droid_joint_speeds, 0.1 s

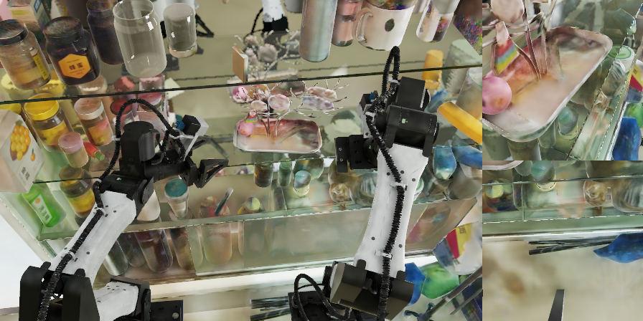R joints -22 63 91 -91 -11 -18, 194 -273 404, 48 1 -88, -1 -100 -2, 94. L joints -16 59 43 -4 45 15, 272 30 365, 45 -86 -24, -89 -46 0, 77. Camera -311 6 1058, 62 -4 -78, -7 -100 -1

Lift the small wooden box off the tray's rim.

[0.00, 0.00, 0.00, 0.00, 0.00, 0.00, 0.00, 0.00, -0.25, 0.68, -0.77, -0.03, -0.23, 0.15]
